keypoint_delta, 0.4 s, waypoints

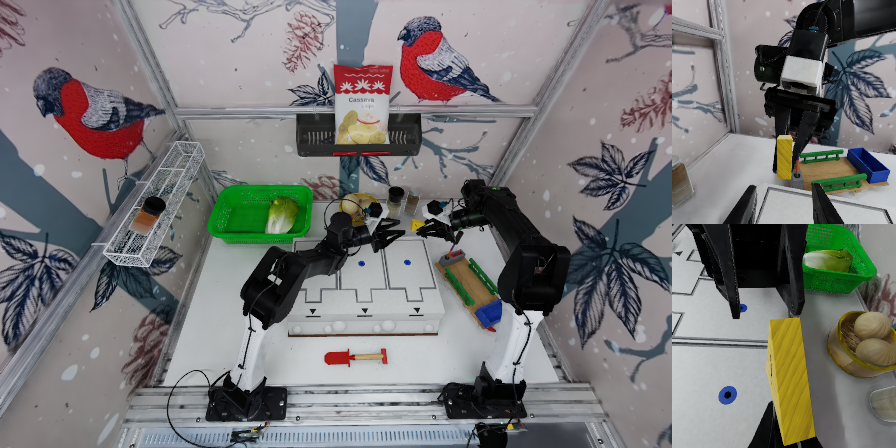R 261 675 542, -83 55 9, 2 -14 99, 12. L 184 642 527, 98 -7 20, 20 -2 -98, 36. Camera 878, 0 76 65, 100 0 0

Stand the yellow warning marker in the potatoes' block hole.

R499501500500497511500501487 L514499504501503497498504506
